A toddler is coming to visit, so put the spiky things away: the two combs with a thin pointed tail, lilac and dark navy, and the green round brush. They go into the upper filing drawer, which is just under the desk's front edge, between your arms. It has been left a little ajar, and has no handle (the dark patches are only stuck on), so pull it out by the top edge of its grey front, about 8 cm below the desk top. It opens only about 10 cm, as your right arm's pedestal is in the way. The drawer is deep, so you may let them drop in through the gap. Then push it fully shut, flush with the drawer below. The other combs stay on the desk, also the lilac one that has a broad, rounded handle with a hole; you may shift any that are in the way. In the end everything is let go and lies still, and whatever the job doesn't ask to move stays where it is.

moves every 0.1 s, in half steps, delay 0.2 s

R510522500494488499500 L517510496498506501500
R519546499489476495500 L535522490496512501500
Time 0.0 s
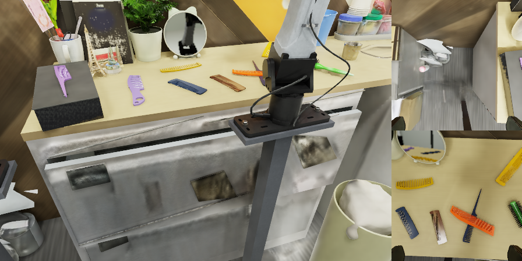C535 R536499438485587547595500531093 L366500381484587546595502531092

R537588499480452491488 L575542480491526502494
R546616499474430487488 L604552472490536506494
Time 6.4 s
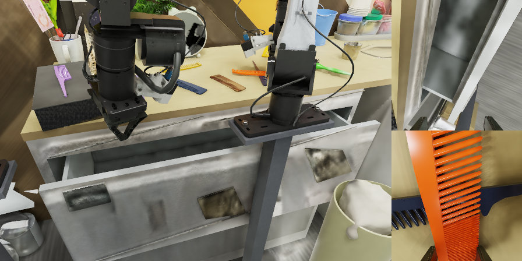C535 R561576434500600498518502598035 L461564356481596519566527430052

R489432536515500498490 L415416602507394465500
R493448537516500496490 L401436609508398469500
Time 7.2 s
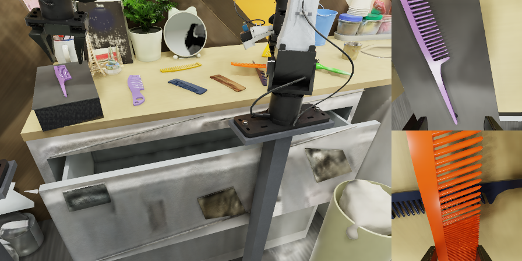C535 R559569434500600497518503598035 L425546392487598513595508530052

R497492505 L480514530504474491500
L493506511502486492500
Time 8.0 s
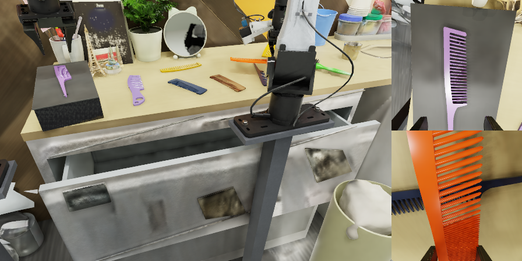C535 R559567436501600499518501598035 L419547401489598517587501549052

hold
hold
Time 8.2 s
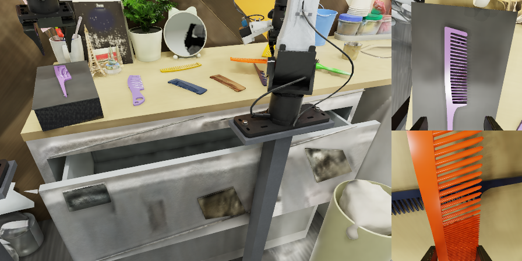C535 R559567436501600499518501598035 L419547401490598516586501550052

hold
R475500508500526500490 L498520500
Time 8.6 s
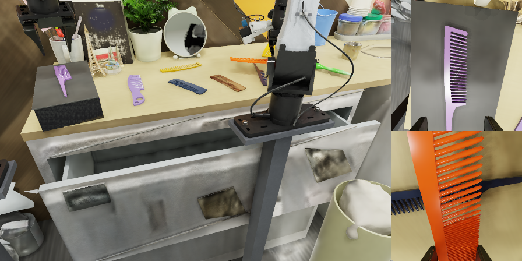C535 R558566436501600499520500598035 L419548401490598516586500551052

R425504527498602500490 L496566499
R423510526496612501490 L497560497
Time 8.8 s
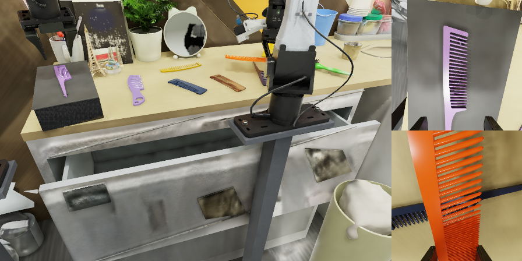C535 R552565439501600501534499594035 L419552401491598517586499551052

R424518524493618502490 L499550498
R425520520493622502490 L499542498
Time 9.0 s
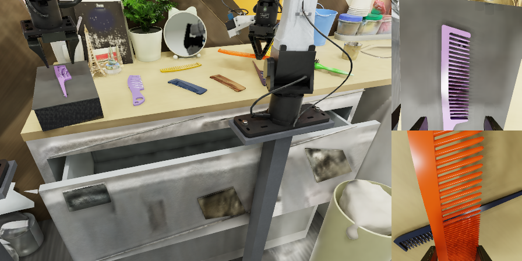C535 R545564442501600502555497583035 L419557401491598517586499551052

R424520522494622500490 L500540500
R444542517494600500490 L500530498
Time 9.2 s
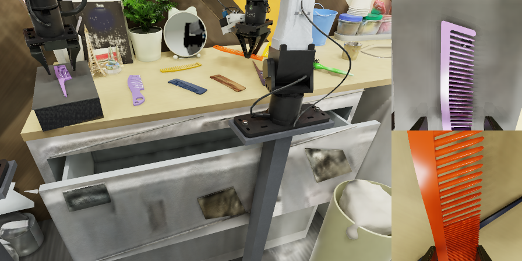C535 R538564444501600502576498565035 L419560401491598517586499551052

R465568510494576500490 L499520498
R487576501492548500490 L499516498
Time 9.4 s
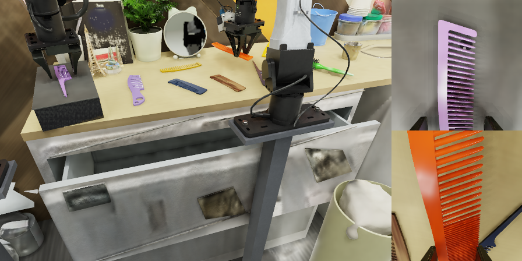C535 R532565446501600501590499544035 L419562401491598517586499551052

R499576487490528500490 L499516498
R504562474486514497490 L499516498
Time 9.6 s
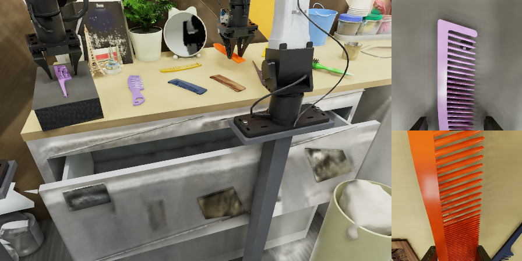C535 R530568449500600504595499530035 L419562401491598517586499551052

R507548473486508497490 L499516498
R506538475488504497516 L499516498
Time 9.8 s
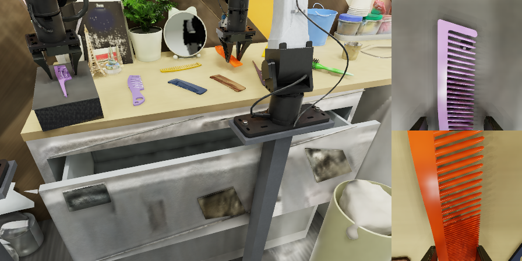C535 R530572449500600503597499526035 L419562401491598517586499551052

R506536477488502497516 L499516498
R506538477488502497514 L499516498
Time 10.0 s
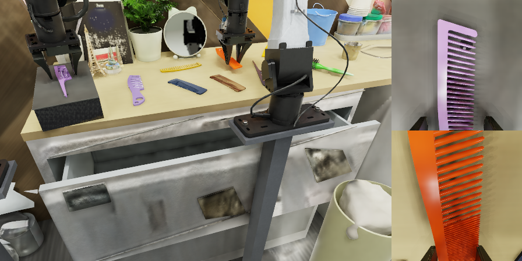C535 R530572449500600503597499525036 L419562401491598517586499551052

R506538477488500497500 L499516498
R505500479490500498500 L499516498
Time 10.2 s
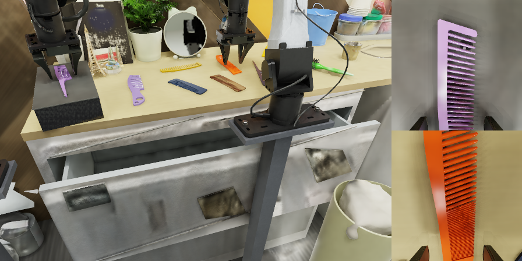C535 R530573448501600502597499524049 L419562401491598517586499551052

R503456488 L499516498
R523418489500508500500 L499516498
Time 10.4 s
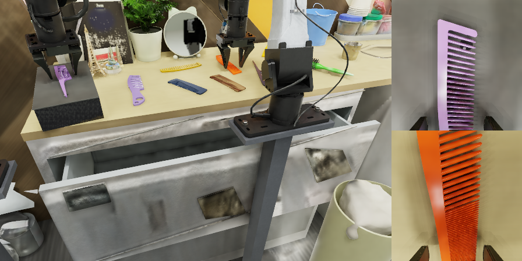C535 R530575446501600498597499524049 L419562401491598517586499551052

R540388504512514503500 L499516498
R581390496520528503500 L499516498
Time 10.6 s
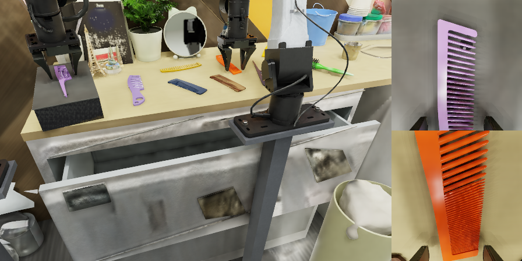C535 R531573441503599490597500524049 L419562401491598517586499551052

R620410483520540501500 L499516498
R605460477512534501500 L499516498
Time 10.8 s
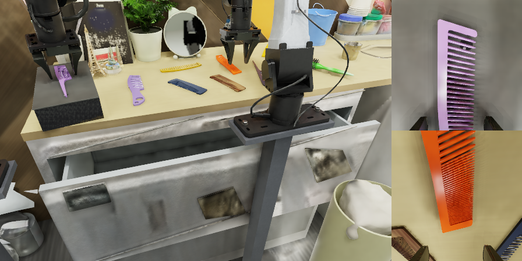C535 R536564440502600493598500518049 L419562401491598517586499551052

R574504469504522499500 L499516498
R534518478498508500500 L499516498
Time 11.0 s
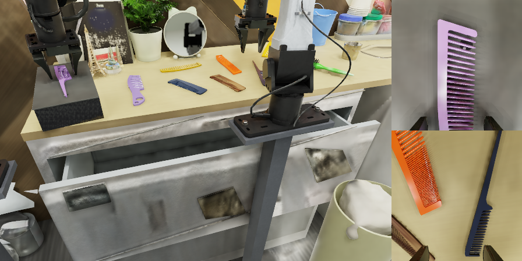C535 R547559439501600498600499504049 L419562401491598517586499551052

R519504490 L499516498
R512492501 L499516498
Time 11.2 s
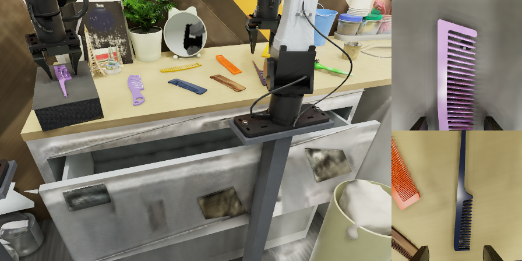C535 R549562436500600495600500501049 L419562401491598517586499551052

R512492501 L499516498
R512492501 L499516498
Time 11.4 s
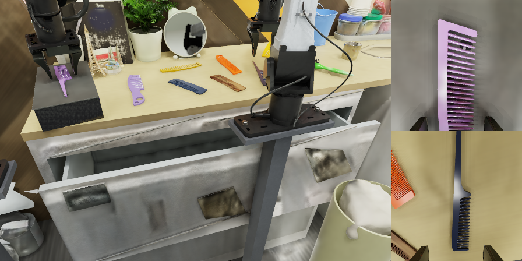C535 R549562436500600495600500501049 L419562401491598517586499551052

R512492501 L499516498
R508492502 L499516498
R506492501 L499516498
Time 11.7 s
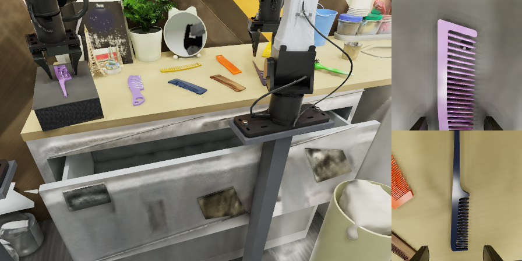C535 R550562436500600496600500501049 L419562401491598517586499551052

R504496501 L499516498
L499516498
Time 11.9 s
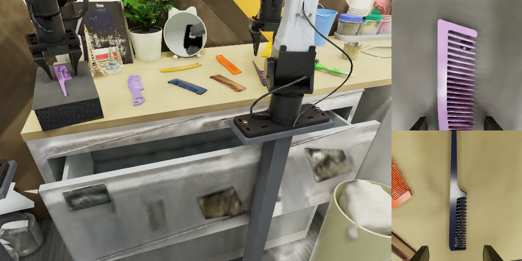C535 R551561436500600497600500501049 L419562401491598517586499551052

L499516498
L499516498
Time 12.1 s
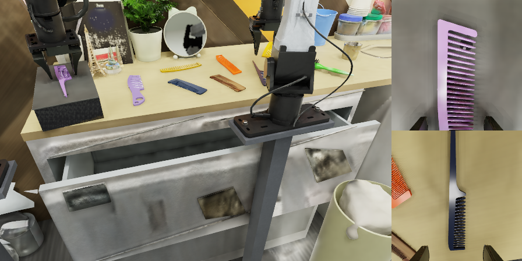C535 R551561436501600497600500501049 L419562401491598517586499551052

L499516498
R501522496 L499516498498502501460
R501544494 L499516498498502501460
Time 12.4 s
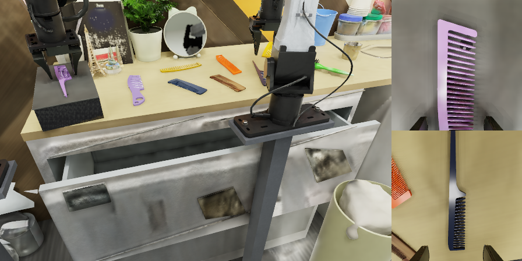C535 R551561436501600497600500501049 L419562401491598517586499551052

R501562486498498500500 L499516496497502503469
R500568484 L499516496497502503471
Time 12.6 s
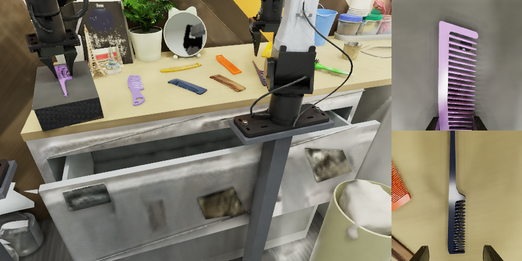C535 R551564436501600500600499501049 L419562401491598518586499551030

R500560485494498500500 L499516496497502503471
R499552487492498500500 L499516496495502503471
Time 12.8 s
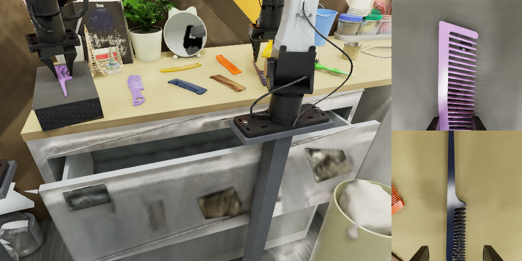C535 R551568436501600502600499502049 L419562401491598518586499551030

R500548490492500500500 L499516496
R500546490492500500500 L499516496
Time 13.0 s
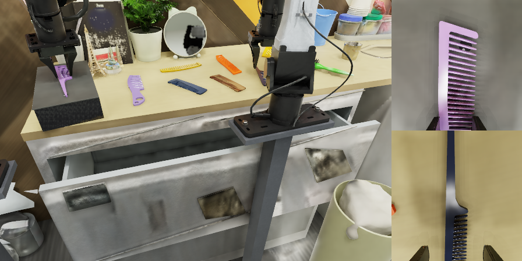C535 R551572435501600502600499502049 L419562401491598518586499551030

R500534490490500500500 L499516496
R500524490490500500500 L499516496
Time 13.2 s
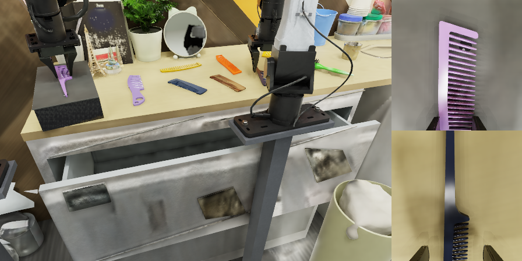C535 R551575435501600502600499502049 L419562401491598518586499551030

R500516494494500500500 L499516496
R500514494494500500500 L499516496
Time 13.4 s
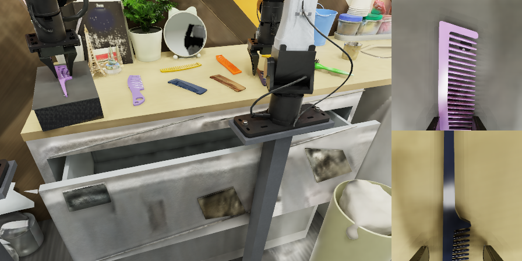C535 R551576435501600501600499502049 L419562401491598518586499551030

R500514494494500500500 L499516496
R500516494494500500500 L499516496
R500514494494500500500 L499516496
R500514494494500500500 L499516496
R500514494494500500460 L499482496
R500516494494500500460 L499448496
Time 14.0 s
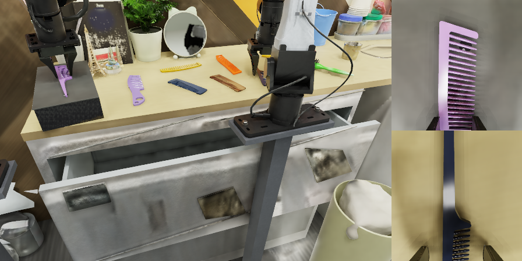C535 R551576435501600501600499502050 L419562401491598518586499551030

R500514494494500500472 L524424485498526501490
R500514494494500500478 L552410488503550497490
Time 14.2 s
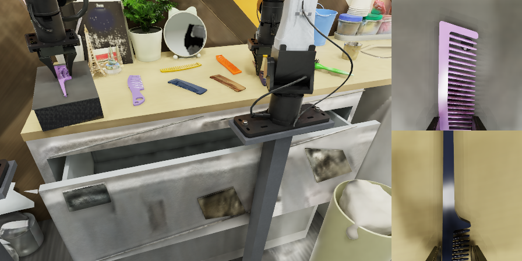C535 R551576435501600501600499502023 L418560398489599512586503551030

R500514494494500500478 L581430473503576495490
R500514494494500500478 L602454462502596492490
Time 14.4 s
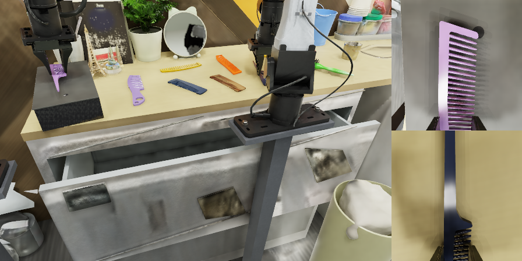C535 R551576435501600501600499502023 L419556397489599510589505546030

R500514494494500500490 L607476451499604496490
R500514494494500500490 L601488441494608500490
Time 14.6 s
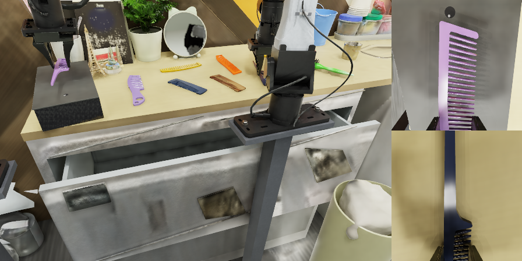C535 R551576435501600501600499502023 L427553394493599512597503525030

R500514494494500500490 L597496434493610504490
R500514494494500500490 L593498433493610504490
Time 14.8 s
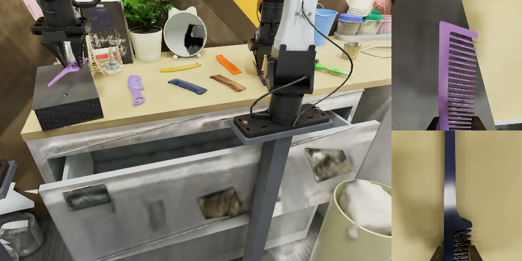C535 R551576435501600501600499502023 L435553390497599511600503499030

R500514494494500500490 L592502430492610506490
R500514494494500500490 L590506430492610508490
